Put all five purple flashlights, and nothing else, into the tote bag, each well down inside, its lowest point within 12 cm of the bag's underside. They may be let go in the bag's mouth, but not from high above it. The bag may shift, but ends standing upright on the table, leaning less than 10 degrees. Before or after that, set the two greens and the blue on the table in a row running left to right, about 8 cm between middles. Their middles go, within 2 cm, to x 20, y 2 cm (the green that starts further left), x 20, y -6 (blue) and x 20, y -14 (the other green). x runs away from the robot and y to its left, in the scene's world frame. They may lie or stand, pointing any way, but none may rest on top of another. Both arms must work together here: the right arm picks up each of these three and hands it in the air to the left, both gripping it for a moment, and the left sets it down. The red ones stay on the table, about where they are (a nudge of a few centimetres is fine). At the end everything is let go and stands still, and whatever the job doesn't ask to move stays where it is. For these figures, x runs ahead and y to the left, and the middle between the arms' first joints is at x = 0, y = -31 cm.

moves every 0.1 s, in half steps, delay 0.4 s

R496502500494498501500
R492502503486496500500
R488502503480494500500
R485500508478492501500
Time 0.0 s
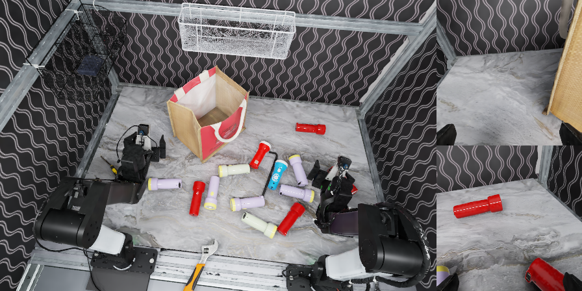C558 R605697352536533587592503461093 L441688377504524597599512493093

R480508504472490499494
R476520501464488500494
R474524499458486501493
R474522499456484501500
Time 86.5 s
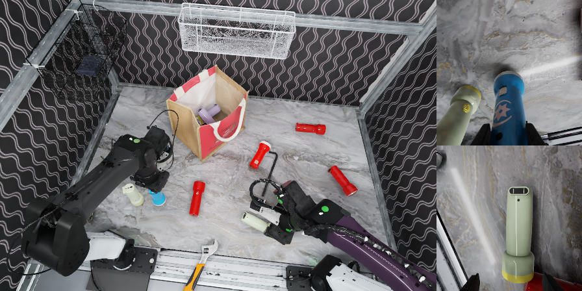C558 R542699300472595514549502587057 L451693330501600502591500458032

hold
hold
hold
L500504498
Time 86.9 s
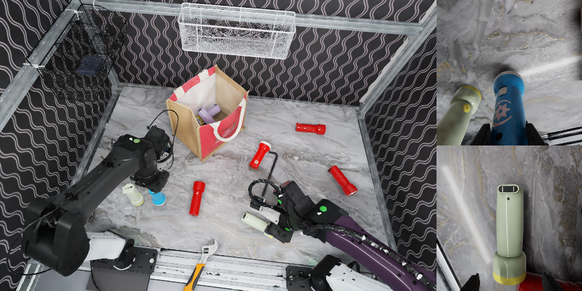C558 R543700302475595517550497587057 L451693330501600502591500459032

L500508498
L500512496
L500516498
L500512500
L502506504
L503502506
L502502504
L502502504504500498522
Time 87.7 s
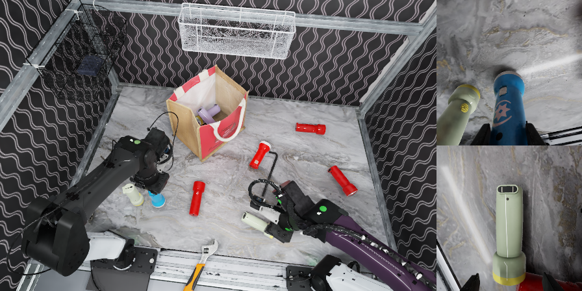C558 R543700302475595517550497586057 L451694329501600501591500459032

L502502504502500500522
R496518502 L502500504502500500517
R493536505
R487554510
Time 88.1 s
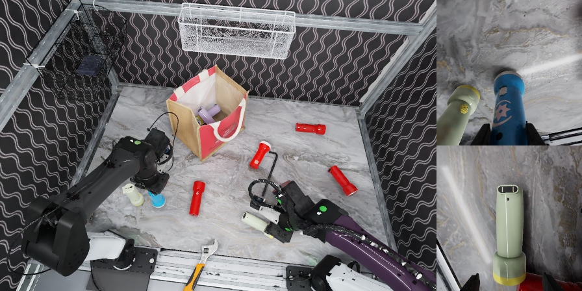C558 R543700302475595517550497586057 L451695329501600501591500459032

R480558516
R473552523508500503500 L500470500
R469548528511500505500 L500440500
R473528527511500507500 L500438500500498500500
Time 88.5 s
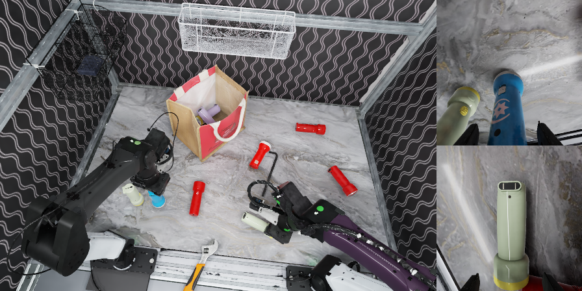C558 R543704302477596515550499586057 L451695329501600501591500459053

R477520529511500505500 L511434495499490494500
R479518527511500505500 L518440484493480489500
R484514520510500503500 L534440478488470481500
R491508513508500501500 L546444479487462475500
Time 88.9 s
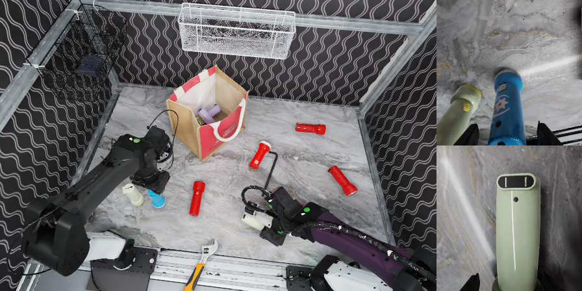C558 R541714302478597512550501587057 L452691330502600502591500458053

R493498513508500501500 L554454476483458474500
R495496513508500501500 L557458473479456472500
R497498510506500499460 L561458475476454471500
R497500508506500499460 L564460476474454471500
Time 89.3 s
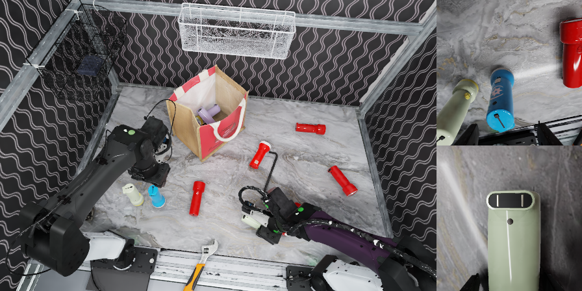C558 R539718304476596514550500586057 L454682331507600503594494467053

R499500506504500500472 L570466476470456471500
R498500504504500500472 L572468476468456471500
R498500504502500500472 L575474473466458472505
L577478473465458472505
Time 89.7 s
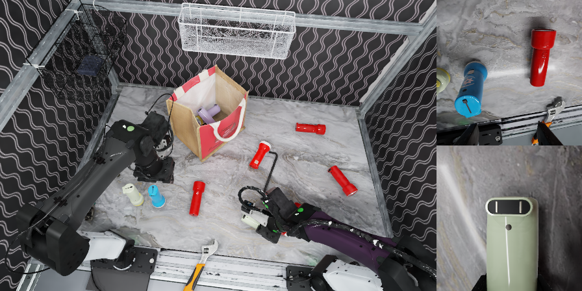C558 R538717305475596515550499586041 L462677329520598499597480487053

R498474502 L576492475463460472500
R498450502 L574504479463460474500
R485424506510500501490 L570514482461462476500
R467406512521498504490 L570518480461466478500
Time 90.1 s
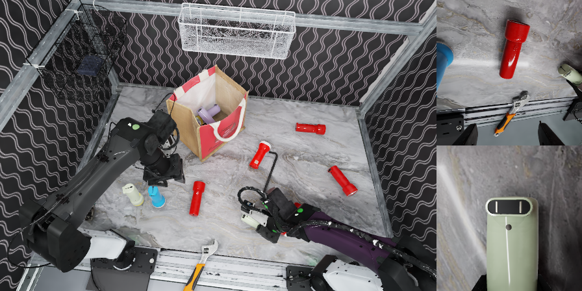C558 R538717305476596517550498586041 L471674325533594491594468509056

R469422508519500504490 L557510485468474482500
R465432512523504505490 L559496489468474482500
R460438517531506508490 L564484493464474482500
R464446518527506509490 L551486492468480486500
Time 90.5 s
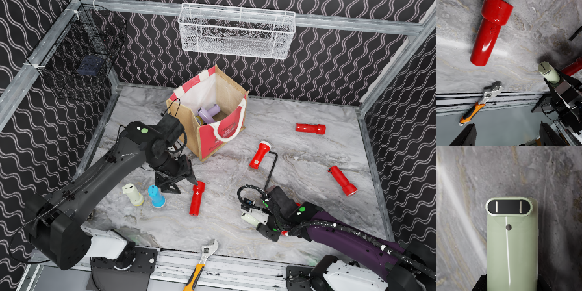C558 R537711306475595520550495587041 L480675322545588483587462531058

R451432530534510518490 L552474494466478488500
R444424539537516524490 L552460498468476486500
R448428534535514522490 L546460499474480487500
R446424537534516528490 L540464497473482489500
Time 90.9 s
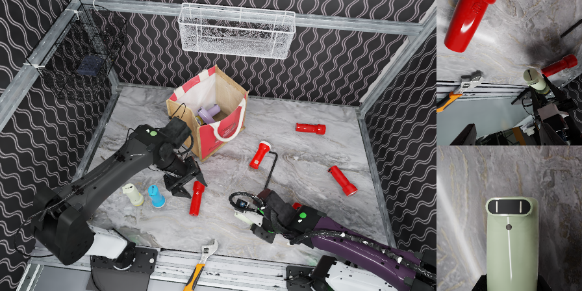C558 R531703305472592529547487587041 L487677321553582476580462547058

R450424540532518529490 L534466496475486491500
R450426536530516531490 L532468498475486491500
R456430533525514527490 L526470495479490492500
R461434531523514525490 L519476494483492494500
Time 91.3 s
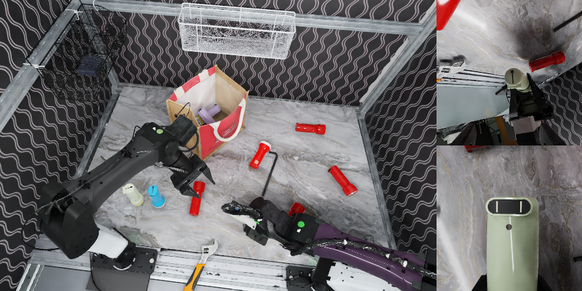C558 R525698306469586541550478584041 L493674321559576473572465560058

R465438528519512524490 L515480494489496493500
R467440526519512524490 L513484494491498495500
R469442526517510522490 L511486495493500495500
R469444524517510522490 L511488495493500495500
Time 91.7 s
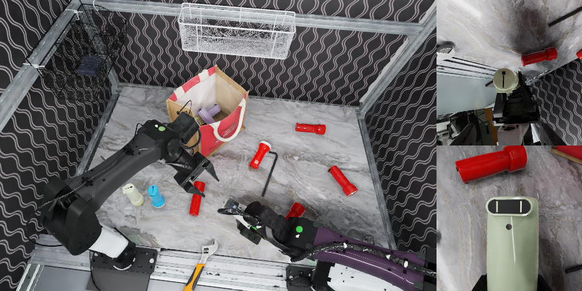C558 R520694308465579550555474580041 L496672321562572470568469567058

R470446522515510522490 L510488497495500495500
R470448522514508520490 L510490497
R476454519512508517490 L506492499
R482460518510506513490 L504496500
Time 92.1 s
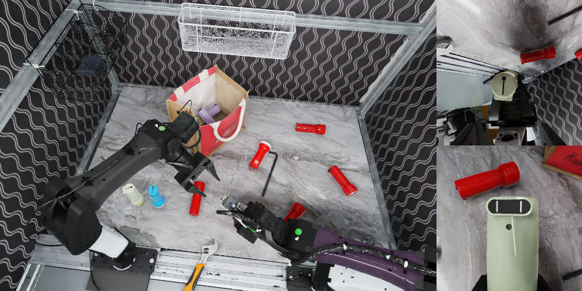C558 R517691309462574556559473576041 L496671321564571469566470569058

R484462516510506513490
R484462516507504511490
R484464516507504511490
R486464514507504511490
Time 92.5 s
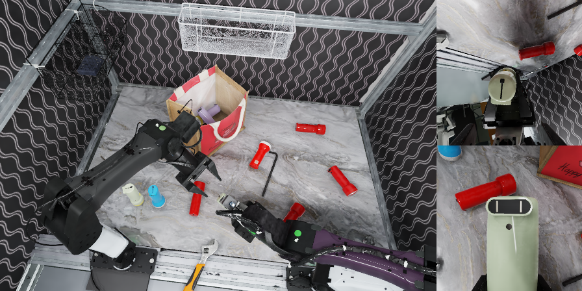C558 R515689310460570559562474574041 L498669320565569468566470569058

R487468514507504511490
R491478509505502507490
R496488504
R498492502
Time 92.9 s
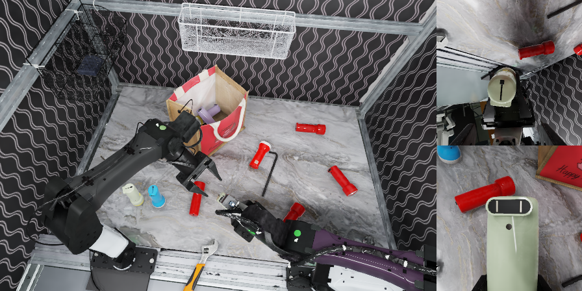C558 R515687310459569560563474573041 L498669320565569468565470570058

R500496502
hold
hold
hold
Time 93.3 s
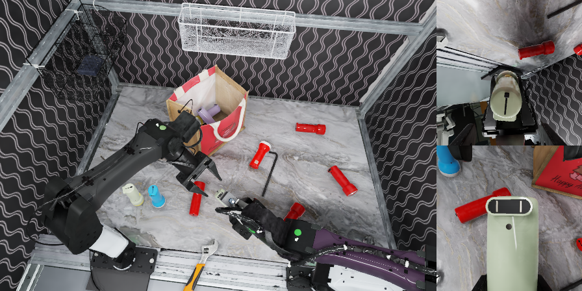C558 R513684312458566562565474572041 L498669320565569468565470570058

L507514495498502498500
L517528490496504496500
L515528488494502497500
L516534486492502497500
L517530488494500497500
L517526490494500497500
L517524490
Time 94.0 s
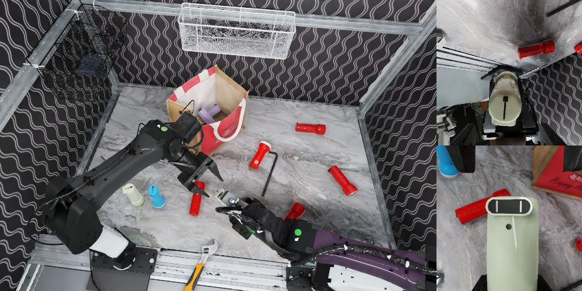C558 R513684312457566562565474572041 L499670320565568468566469569058

L515520492
L513522490
L509518491
L507520493
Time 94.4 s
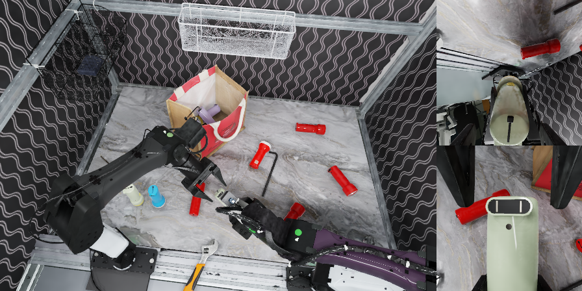C558 R513684312457566562565475572041 L502674318566567465567470569058

L509520493
L509522491
L505520493496500502460
L502516496498500502460
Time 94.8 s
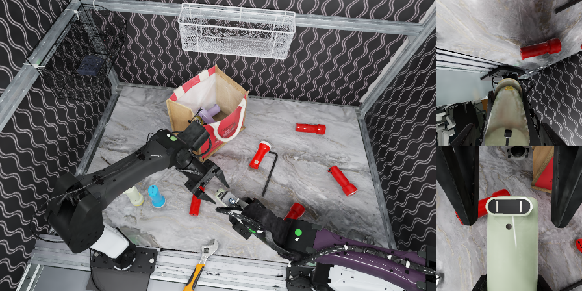C558 R513684312457566562565475572041 L504676317566566465566470569058

L498514498498498502473
R498502496 L498512498498498502478
R498502496 L498512498498498502478
L498512498498498502478
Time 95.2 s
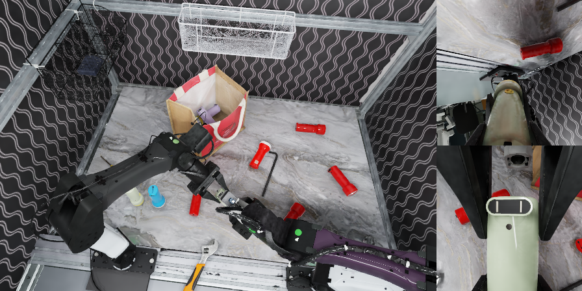C558 R513684312458566562565474571041 L505677316566566464566470569036

L498510498
L498510500
L498508500
R498496500 L496506500
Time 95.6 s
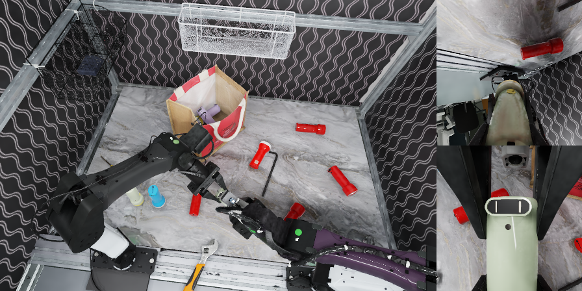C558 R514684312458566562565474571041 L505677316566565464566470569034

R496496502 L496506502
R496496502 L496506502
R496496502 L496504502
R496496502 L498504500
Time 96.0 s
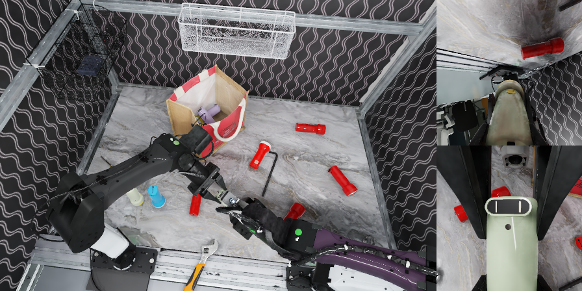C558 R514684311458567562565474572041 L506678316567565464566471569034

R496496502
R496496502
R498496502
R498496502
R498496502
R496496502
R498496502
R498496502
R498496502
R498496500502500502518
R498496500502500502518
R498496500502500502515
R511516495495502493500 L504486500497502492490
R526516481492502487500 L508480497497504488490
R533508472492502487500 L508480497497504488490
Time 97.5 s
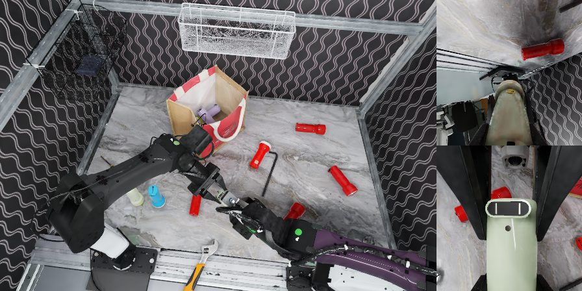C558 R513683312456565562565475572049 L505679316565567465566472570034

R543490459492502487500 L498474502499504492490
R551476452495504489500 L486468514501502494490
R555476453494506487500 L494488517513500507490
R557486457492508485500 L506512515524498517490
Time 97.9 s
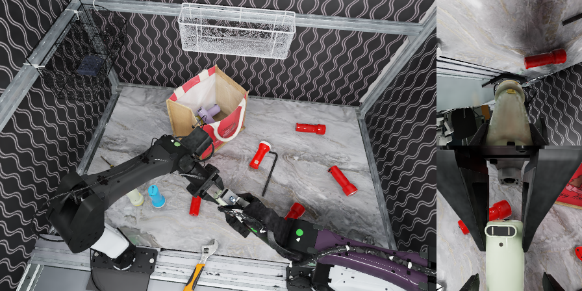C558 R512680312453562563565476572057 L504681316564569466566474570034

R549510474492510483500 L500530514535498526490
R541524487492510481500 L488536521540494530490
R534532496492508481500 L468522536544498531490
R528526497494506485500 L454510540546502531490
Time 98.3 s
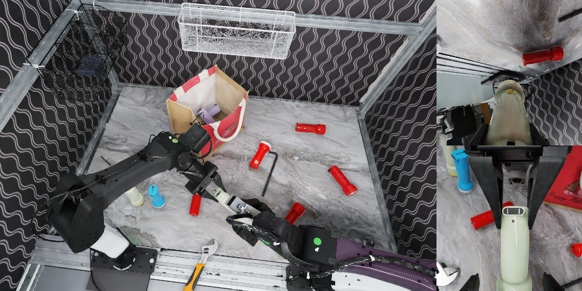C558 R515672305450560563564477573057 L503679317563570467567473570034

R522522497494506487500 L446496535548510533490
R520520498495506489500 L443484533548518533490
R518518498497506490500 L445476531548524533490
R512512499497504492500 L443476529546526533490
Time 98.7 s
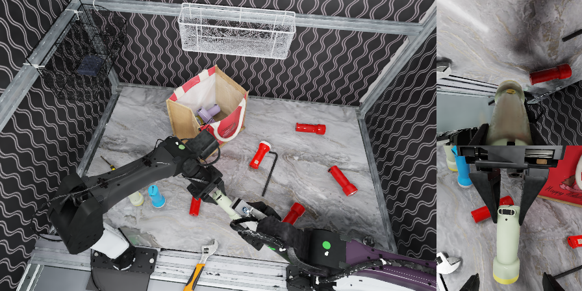C558 R518671303452562562564476573057 L503684317552582476572473564034

R508508499 L441480527544528535490
R502504500 L438480523542530535490
L440478523540532536490
L439478525540532536490
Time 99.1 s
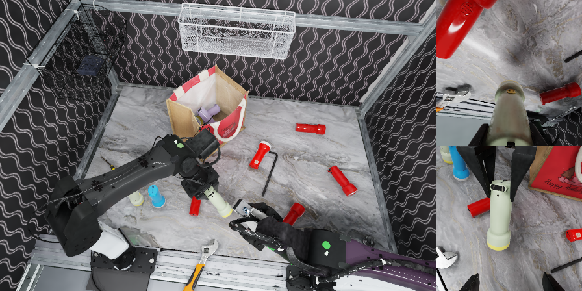C558 R520673302456564563565475572057 L496684321538592489580474554034

L426480525543530537490
L412480526545526539490
L404490523545526539490
L401504518541524542490
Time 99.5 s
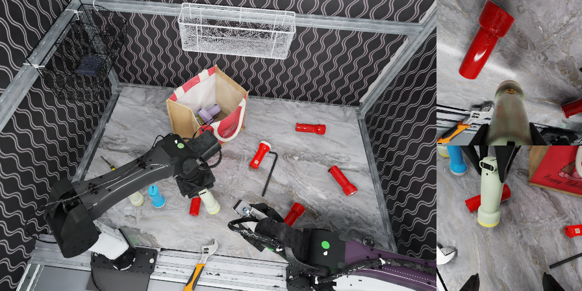C558 R521674302458566562565474571057 L491683322524597498589479540034

L425508515532520534490
L446516516525516527490
L460520519522512518490
L466522518520508514490
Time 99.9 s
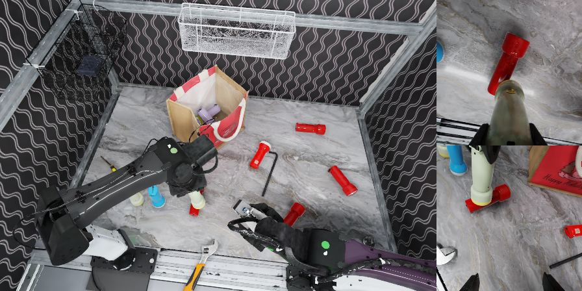C558 R521674302458566562565474571057 L480681323509599514597488523034

L478518519519506510490
L486512522519504506490
L490510521517504504490
L490506521514504502490
